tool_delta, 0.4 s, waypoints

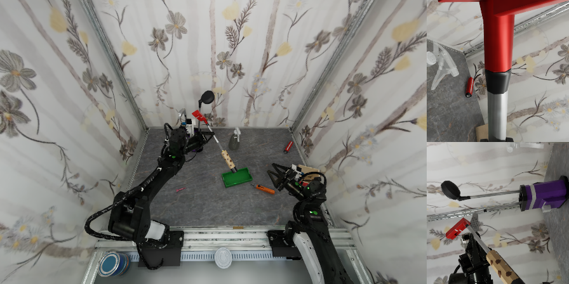R 282 644 362, -61 1 79, -10 99 -9, 54. L -3 567 506, 80 9 60, 35 -88 -34, 10. Camera 897, 1 78 63, 100 -1 0

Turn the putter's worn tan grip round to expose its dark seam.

R497493494500498506501 L486486561501502472490
